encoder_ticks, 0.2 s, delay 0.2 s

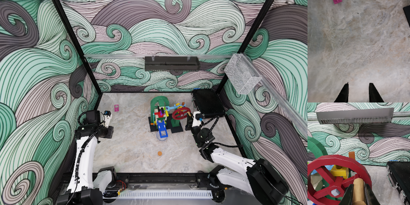R joints 32 65 17 50 21 1, 327 -171 227, 98 18 5, 18 -98 -2, 17. L joints 11 58 59 -64 9 17, 233 324 189, 46 -7 -88, -14 -99 0, 30. Camera -126 57 887, 64 0 -76, 0 -100 0
2410,2793,2247,2616,2289,2058,17,2170,2713,2715,1321,2150,2243,30

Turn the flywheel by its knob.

2409,2806,2232,2613,2284,2058,16,2170,2713,2715,1321,2150,2243,31
